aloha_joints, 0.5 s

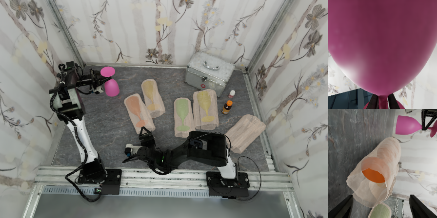R joints 82 116 50 38 57 -65, 200 102 79, 90 34 -28, 25 12 96, 75. L joints 20 132 108 -54 83 -101, 486 313 180, 36 -93 -13, 93 36 0, 14. Camera -190 9 951, 53 0 -85, 2 -100 1
[0.357, 2.309, 1.889, -0.947, 1.449, -1.766, 0.15, 1.430, 2.028, 0.872, 0.663, 1.001, -1.142, 0.80]

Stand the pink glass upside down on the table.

[0.356, 2.331, 1.893, -0.954, 1.442, -1.752, 0.00, 1.430, 2.027, 0.867, 0.659, 1.004, -1.141, 0.79]
